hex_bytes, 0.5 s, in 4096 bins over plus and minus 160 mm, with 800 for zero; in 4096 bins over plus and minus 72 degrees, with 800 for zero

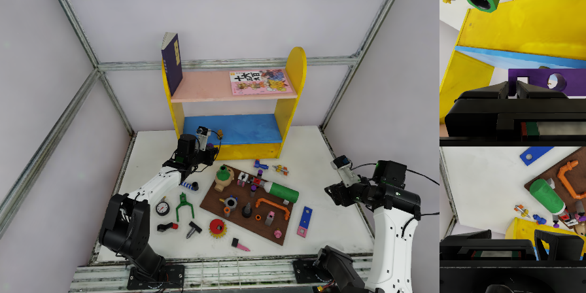R 399 639 349, -13 77 62, -94 10 -33, 65. L -32 670 548, 60 44 67, -80 30 52, 10. Camera 877, -1 76 65, 100 2 0

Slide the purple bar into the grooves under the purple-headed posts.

64CA4A9CC6CE5DD4534DDB2832D718C0F82E8CDFFF
